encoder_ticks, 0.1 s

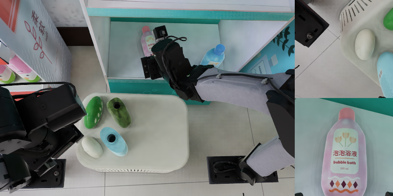R joints 42 101 49 8 20 16, 358 -66 60, 72 21 -67, 29 -96 2, 84. L joints -62 63 62 -87 10 -107, 52 173 172, -13 -9 -99, 71 -71 -2, 65. Camera 5 9 703, 31 -6 -95, -2 -100 5
2525,3202,2609,2142,2270,2232,84,1340,2764,2751,1059,2157,832,65

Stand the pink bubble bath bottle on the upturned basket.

2520,3199,2608,2172,2267,2215,85,1340,2764,2751,1059,2157,832,66
